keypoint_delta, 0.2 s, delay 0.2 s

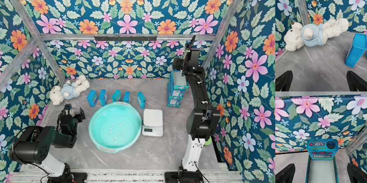R 283 583 706, 7 48 88, 100 0 -8, 92. L -415 800 487, -29 24 93, 96 6 28, 94. Camera 905, 0 78 63, 100 0 0

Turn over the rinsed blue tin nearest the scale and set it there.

R469504449474514480484510505 L500500500
